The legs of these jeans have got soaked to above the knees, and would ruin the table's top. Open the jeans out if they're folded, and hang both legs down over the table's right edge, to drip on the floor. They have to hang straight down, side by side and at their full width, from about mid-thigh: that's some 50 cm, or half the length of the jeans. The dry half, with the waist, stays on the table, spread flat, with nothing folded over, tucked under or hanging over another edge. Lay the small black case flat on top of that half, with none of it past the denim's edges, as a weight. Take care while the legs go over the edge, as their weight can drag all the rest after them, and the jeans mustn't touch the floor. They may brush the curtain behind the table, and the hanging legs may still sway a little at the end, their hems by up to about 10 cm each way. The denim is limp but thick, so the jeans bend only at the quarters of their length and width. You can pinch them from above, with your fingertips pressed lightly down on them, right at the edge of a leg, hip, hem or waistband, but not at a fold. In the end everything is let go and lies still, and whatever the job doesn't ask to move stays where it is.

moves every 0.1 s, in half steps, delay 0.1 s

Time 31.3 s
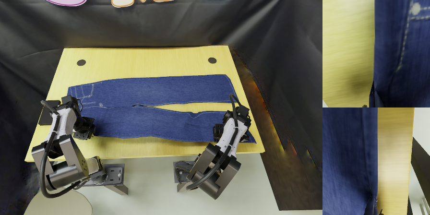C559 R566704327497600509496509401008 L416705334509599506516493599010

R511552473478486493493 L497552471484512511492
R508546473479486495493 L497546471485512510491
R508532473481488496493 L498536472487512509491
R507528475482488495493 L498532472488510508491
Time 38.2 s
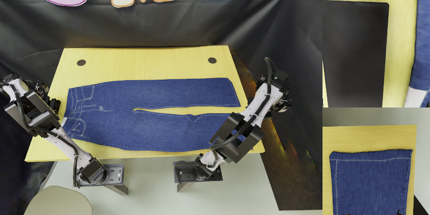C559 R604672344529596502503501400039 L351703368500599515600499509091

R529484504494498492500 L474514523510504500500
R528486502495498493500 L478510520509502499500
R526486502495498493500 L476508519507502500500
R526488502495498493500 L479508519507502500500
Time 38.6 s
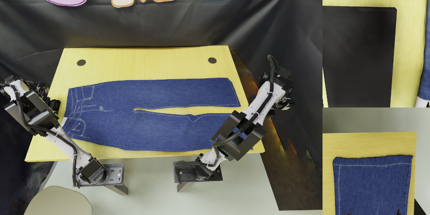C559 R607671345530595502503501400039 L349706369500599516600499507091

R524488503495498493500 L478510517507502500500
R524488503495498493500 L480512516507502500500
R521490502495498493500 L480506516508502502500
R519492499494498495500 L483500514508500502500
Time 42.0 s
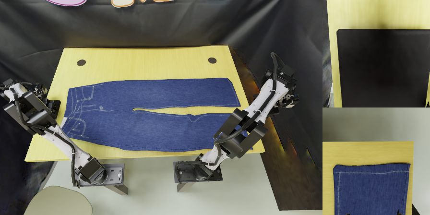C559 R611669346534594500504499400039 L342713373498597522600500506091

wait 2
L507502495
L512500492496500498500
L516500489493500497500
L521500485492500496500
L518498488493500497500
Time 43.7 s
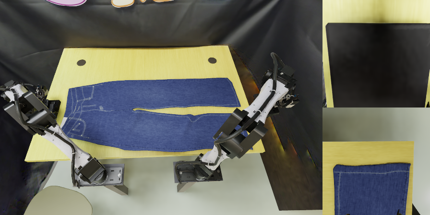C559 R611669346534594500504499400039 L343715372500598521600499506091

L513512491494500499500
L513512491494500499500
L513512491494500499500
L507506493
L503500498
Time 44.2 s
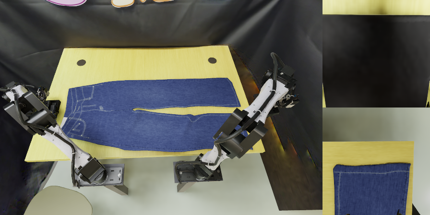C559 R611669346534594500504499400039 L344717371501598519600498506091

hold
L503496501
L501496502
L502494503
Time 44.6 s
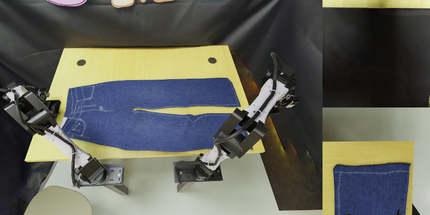C559 R611669346534594500504499400039 L344717370501598518600498506091

L501492504
L501492504
L501494504
L499494503
L499494503
L498494501
L498494501
L498494501
L498494501
L498494501
L498494501
L498494501
L498494501
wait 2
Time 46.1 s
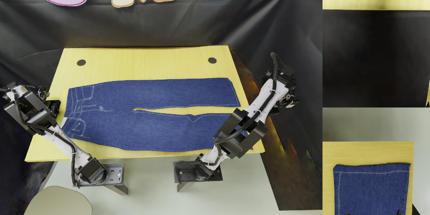C559 R611669346534594500504499400039 L344717371500598518600499506091

hold
L501500502500500500469
L500500500500500500469
L500500500500500500483
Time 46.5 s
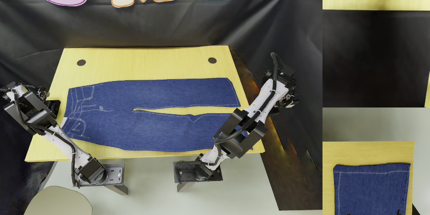C559 R611669346534594500504499400039 L344717371500598518600499506079

L500500500500500500483
L500500500500500500483
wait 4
L501482502
L501466502
L513432505
L522402511
L541402521508500509490
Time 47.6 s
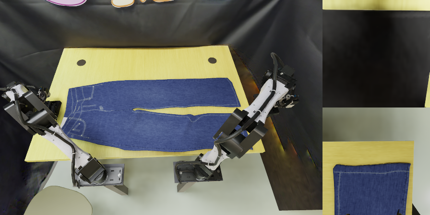C559 R611669346534594500504499400039 L347714369504599515600495507079

L554418526511500512490
L557450516507500507490
L569484506
L573504501
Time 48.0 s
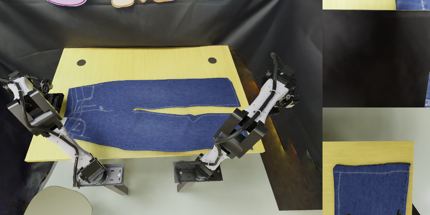C559 R611669346534594500504499400039 L357702372500598519600499504079

L566502501
L571494505
L571490507
L566492504
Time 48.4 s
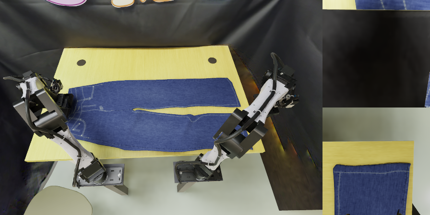C559 R611669346534594500504499400039 L369703373501598518600498504079

L568494504
L570496503
L564498502
L567496502
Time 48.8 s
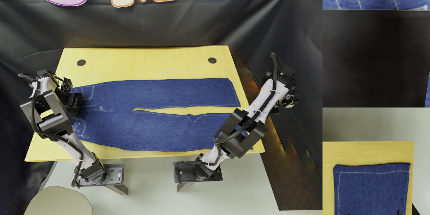C559 R611669346534594500504499400039 L382702373501598518600498503079

L570498503501494502490
L564498502498494501490
L566502504498494501490
L567508502499494503490
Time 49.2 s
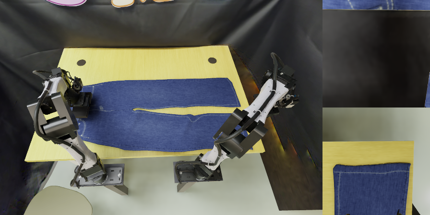C559 R611669346534594500504499400039 L395702374501598518600498503079

L562510501499494503490
L549522500501494502490
L534532501501492502490
L527538496498492501490
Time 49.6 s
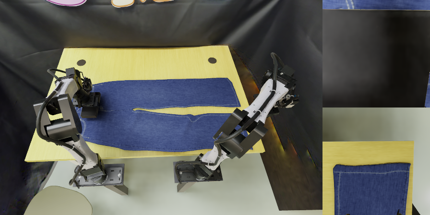C559 R611669346534594500504499400039 L405704375501598519600498503079

L523534494497494502490
L515528497
L505528497
L501528497
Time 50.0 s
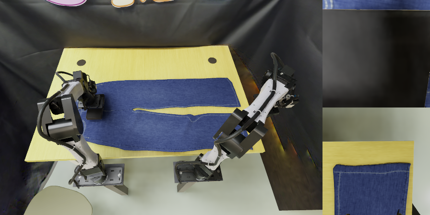C559 R611669346534594500504499400039 L410708375501598520600498505079

L497530495
L498528494
L498530494494500502490
L498534494494500502490
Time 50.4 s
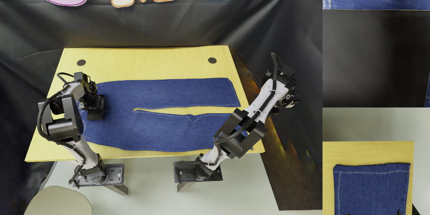C559 R611669346534594500504499400039 L410710376500598521600499506079

L498532494493500500490
L499532491491500501490
L497534492491500501490
L497532492493500500490
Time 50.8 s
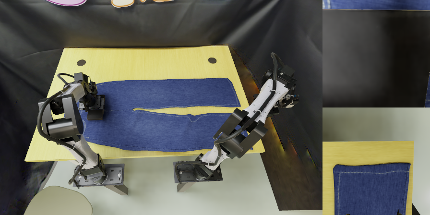C559 R611669346534594500504499400039 L410711376500598522600499506079

L499530491493500500490
L499528491491500501490
L497526492491500501490
L498526494493500500490
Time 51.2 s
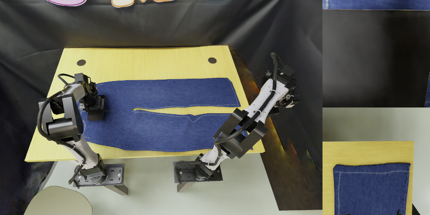C559 R611669346534594500504499400039 L410712376500598521600499506079

L499520496
L498510497
L499506498
L499504498
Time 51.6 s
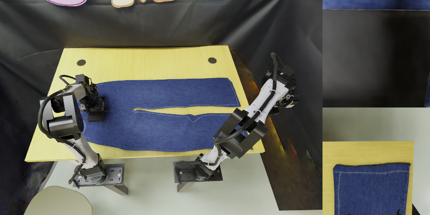C559 R611669346534594500504499400039 L409714375500598519600499506079

hold
hold
hold
hold
L500504500500500500514
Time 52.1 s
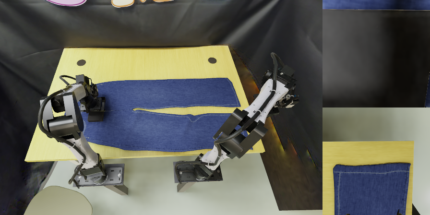C559 R611669346534594500504499400039 L409714375500598518600499506079

L500506500500500500514
L499506498498500501511
L501506494
L501494494
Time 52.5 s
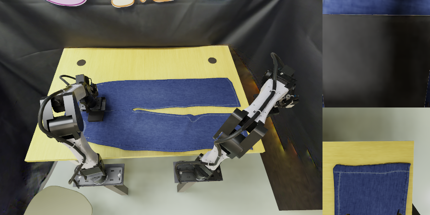C559 R611669346534594500504499400039 L409714376499598520600499506091

L501480494
L502462496
L500444507
L481418508508500502500
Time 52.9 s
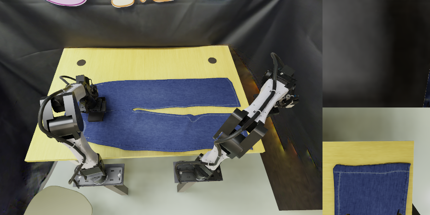C559 R611669346534594500504499400039 L410714373501599514600499506091

L463402499511500502500
L442416486518504502500
L424440477521504502500
L443464476516506501500
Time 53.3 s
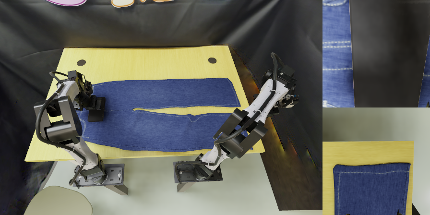C559 R611669346534594500504499400039 L404704371499599517600500507091

L450484466513510498500
L450492459512512497500
L455490463512510497500
L453488464513512498500
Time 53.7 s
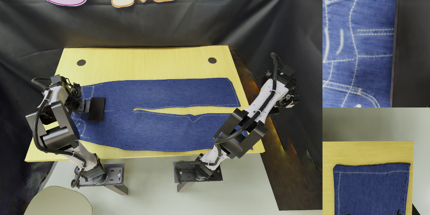C559 R611669346534594500504499400039 L393702365498598522600500507091

L450488462516514499500
L457488466513512498500
L455488466513512498500
L452490465516514499500
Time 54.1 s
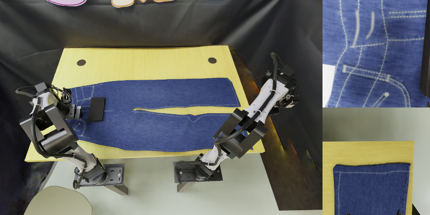C559 R611669346534594500504499400039 L384702359499597526600500505091

L457490469515510497500
L460500469513512498500
L463506474513512498500
L462514473512510497500
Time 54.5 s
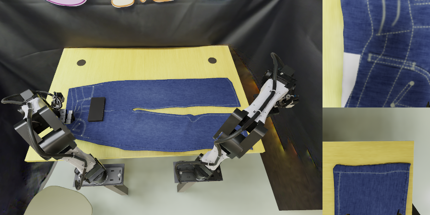C559 R611669346534594500504499400039 L375702353498595531600501504091

L482514481508510494500
L491522487505510494500
L493522490505508494500
L491526487503504493500
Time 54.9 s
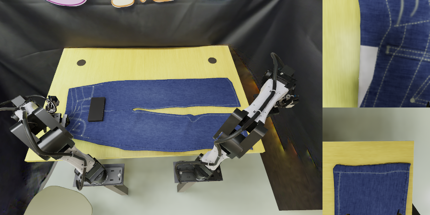C559 R611669346534594500504499400039 L370704350498594534600502501091

L494524487503504493500
L494520492503504493500
L497518492503504493500
L495518493504502495500
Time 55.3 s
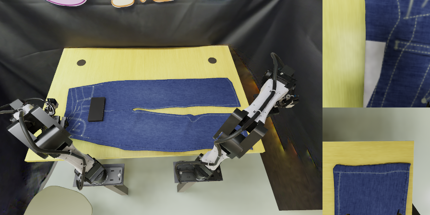C559 R611669346534594500504499400039 L367707349499594534600501500091

L495516493505502494500
L497518492504502492500
L503514493504502492500
L505510497504502495500
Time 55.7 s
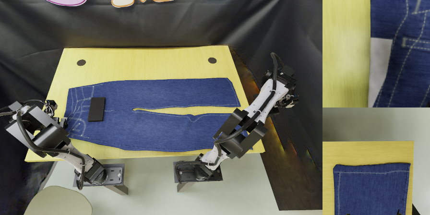C559 R611669346534594500504499400039 L366709348499594534600501500091

L506506498504502495500
L508504497504500495500
L506504498504500495500
L506502498504500495500
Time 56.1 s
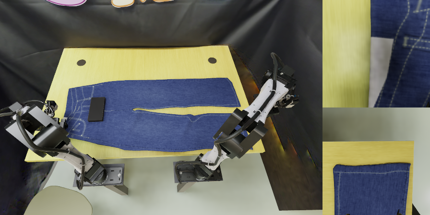C559 R611669346534594500504499400039 L366710348499594534600501499091

L503500498504500495500
hold
L504502499
L504502499
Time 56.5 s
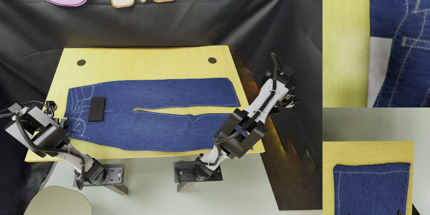C559 R611669346534594500504499400039 L366710348501593536600499500091

L503502498
hold
hold
L499508498499500498460
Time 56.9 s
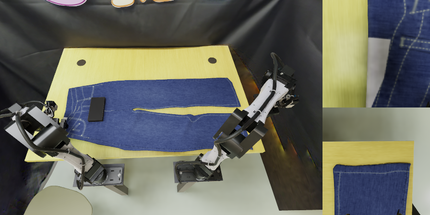C559 R611669346534594500504499400039 L366710348501593536600499499091

L497512499499500498460
L497512499500500500476
L496512501501500502494
L496514501
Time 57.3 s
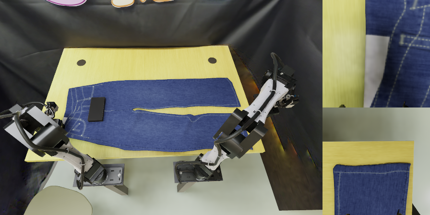C559 R611669346534594500504499400039 L367712348503593535600498499048

L496510501
L497512502
L495514503
L497512502
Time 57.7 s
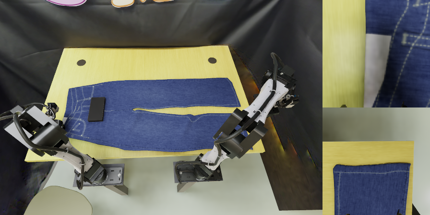C559 R611669346534594500504499400039 L366714348502593536600498499047

L498512501
L495512503
L495510503
L497514502
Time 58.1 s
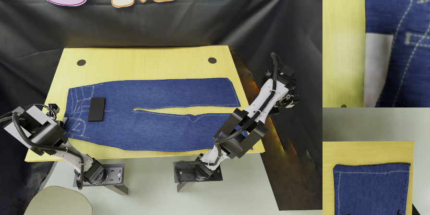C559 R611669346534594500504499400039 L366716347502593536600498499047

L497514502
L497512502
L498510501
L500500500
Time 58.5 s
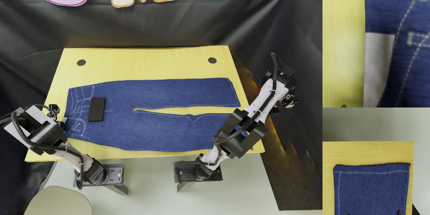C559 R611669346534594500504499400039 L366717348502593536600498499047

hold
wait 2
L497500499500500500460
L496500501500500500460
L494502499497500502477
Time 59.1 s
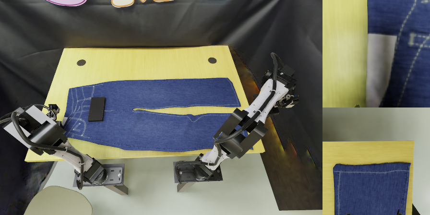C559 R611669346534594500504499400039 L366717348501593537600499500017

L501502502497502499491
L500502500498502501492
L500502500498500501492
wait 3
L510500500
L521496502
L552498508
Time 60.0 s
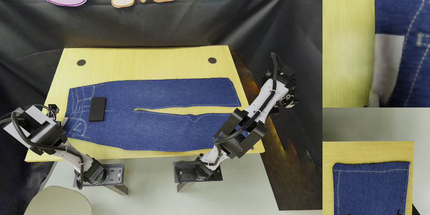C559 R611669346534594500504499400039 L365717348501593537600499499010

L580496513
L596496519
L600498521
L597498521
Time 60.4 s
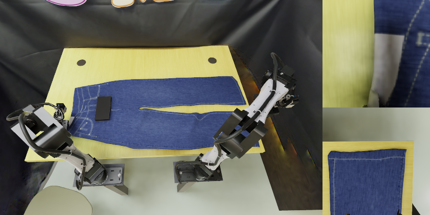C559 R611669346534594500504499400039 L375717349499593535600501499010

L591496520
L594496520503498493492
L596496519501498494492
L593496519502498496492
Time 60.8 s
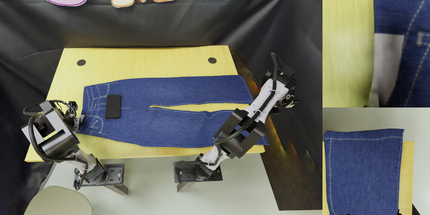C559 R611669346534594500504499400039 L389717352499594535600501499010

L593496519504498495492
L593496519504496495492
L590496518504496495492
L593496519504496495492
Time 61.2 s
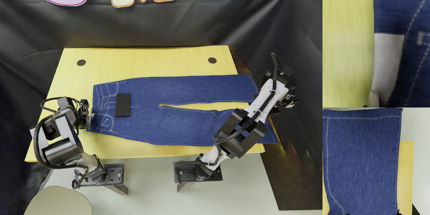C559 R611669346534594500504499400039 L402717355499594534600502498010

L595496518504496495492
L592496517504496492492
L593496519504496492492
L596496519504496492492
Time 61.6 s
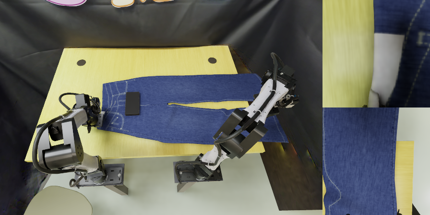C559 R611669346534594500504499400039 L415717358498594534600503498010

L593496519504496492492
L593496519504494492492
L591496523505494494492
L585494524504494495492
